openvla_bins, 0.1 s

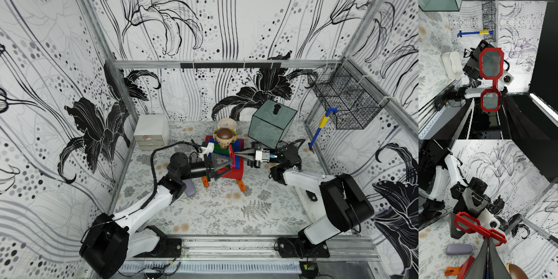R 105 55 706, -98 -7 -16, 6 -100 6, 4. L 73 93 676, 99 -16 5, -5 -62 -78, 47. Camera 901, -1 -63 -77

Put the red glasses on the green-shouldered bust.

128 128 128 128 128 128 0 128 128 128 128 128 128 120
